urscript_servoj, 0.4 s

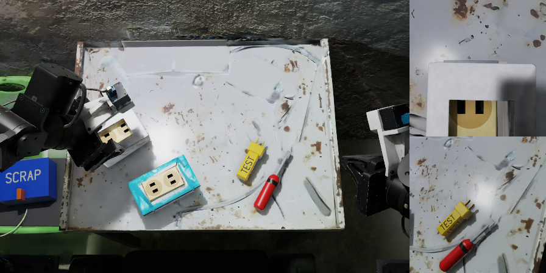R joints 55 46 41 -39 11 36, 176 -206 841, 56 47 -68, 34 -88 -33, 0. L joints -31 82 47 -30 13 22, 255 199 733, 24 -41 -88, -84 -55 3, 70. Camera -1 -8 1504, 31 4 -95, 1 -100 -3
servoj([0.9580, 0.8067, 0.7222, -0.6817, 0.1856, 0.6317]) # right
rq_move(255) # right
servoj([-0.5452, 1.4384, 0.8274, -0.5152, 0.2323, 0.3798]) # left
rq_move(65) # left

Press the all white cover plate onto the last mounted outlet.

servoj([0.9579, 0.8036, 0.7286, -0.6887, 0.1857, 0.6332]) # right
servoj([-0.5540, 1.4727, 0.8251, -0.4495, 0.2038, 0.3686]) # left
rq_move(78) # left
